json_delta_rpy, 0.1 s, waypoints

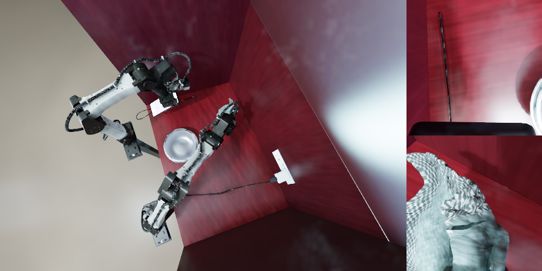R 536 110 105, 59 44 -68, 55 -83 -7, 31. L 315 279 218, 29 -2 -96, -9 -100 -1, 76. Camera 309 -113 1025, 8 20 -98, 92 -38 0

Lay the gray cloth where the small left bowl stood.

{"right": {"position": {"x": 5.7, "y": 78.9, "z": 25.0}, "rotation": {"roll": 2.3, "pitch": -9.3, "yaw": 5.4}, "grip": 0.00}, "left": {"position": {"x": -0.1, "y": -1.0, "z": -0.6}, "rotation": {"roll": 0.1, "pitch": -0.4, "yaw": -0.2}, "grip": 0.37}}
